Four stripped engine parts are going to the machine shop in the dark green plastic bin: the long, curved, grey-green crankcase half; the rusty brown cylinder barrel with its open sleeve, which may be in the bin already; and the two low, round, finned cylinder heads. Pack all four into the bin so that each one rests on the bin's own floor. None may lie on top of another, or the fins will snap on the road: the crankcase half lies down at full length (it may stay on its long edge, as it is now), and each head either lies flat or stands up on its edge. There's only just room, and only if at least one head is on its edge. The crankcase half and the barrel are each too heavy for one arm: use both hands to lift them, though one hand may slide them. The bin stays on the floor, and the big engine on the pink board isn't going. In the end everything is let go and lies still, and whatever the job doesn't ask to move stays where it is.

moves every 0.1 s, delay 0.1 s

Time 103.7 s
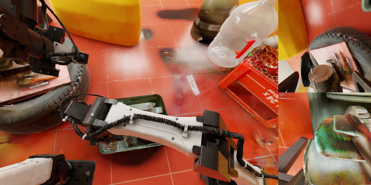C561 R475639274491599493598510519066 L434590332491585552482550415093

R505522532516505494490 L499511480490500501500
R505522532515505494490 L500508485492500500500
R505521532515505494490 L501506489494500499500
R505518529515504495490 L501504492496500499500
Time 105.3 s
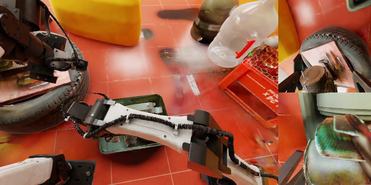C561 R476645282496600507599503516066 L434593327490590543482541411093

R502502497
R502505497
R501512496
R499517496499500499490
R497524495500500499490
R496531495500500498490
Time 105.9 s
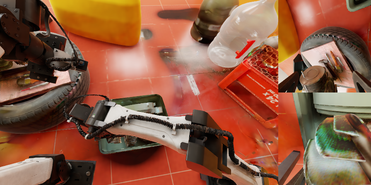C561 R477647282498600507599501516066 L434593327490590543482541411093

R497540494
R498545493
R498544493
R496542494
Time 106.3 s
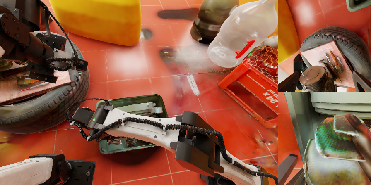C561 R477658281500600506599499515066 L434593327490590543482541411093

R493540495
R493540495
R495540495
R497539494
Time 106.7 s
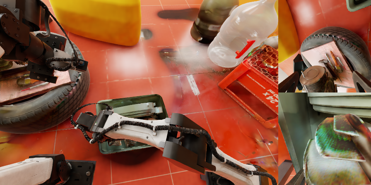C561 R476668282499600507599500515066 L434593327490590543482541411093

R499537494
R499535494
R499530495
R499525495
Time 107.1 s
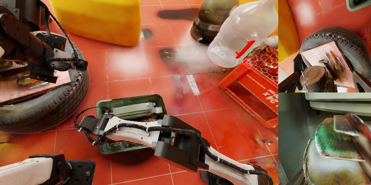C561 R476676281499600507599500515066 L434593327490590543482541411093

R499521495
R499518494
R499516494
R500516494
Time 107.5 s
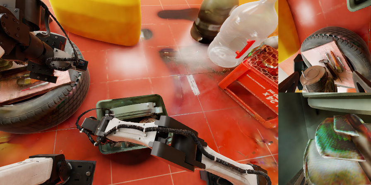C561 R476679282499600507599500515066 L434593328490589544482541411093

R500514494
R500514494
R500514494
R500514494
R500514494
R500514494
R501514494
